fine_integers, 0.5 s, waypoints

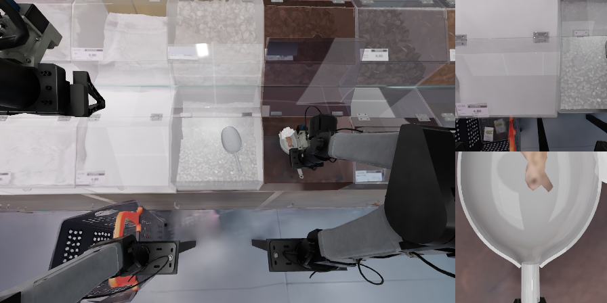R 296 -277 69, 23 -5 -97, 1 -100 5, 12. L 277 271 415, 48 0 -88, -2 -100 -2, 92. Camera 51 -3 671, 43 -2 -90, -2 -100 2
29611,-27670,6855,30722,271,3644,1211,27682,27128,41457,-30330,383,-7750,9220

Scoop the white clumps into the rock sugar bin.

29822,-27312,6594,31123,119,7411,0,27690,27128,41485,-30327,370,-7770,9220
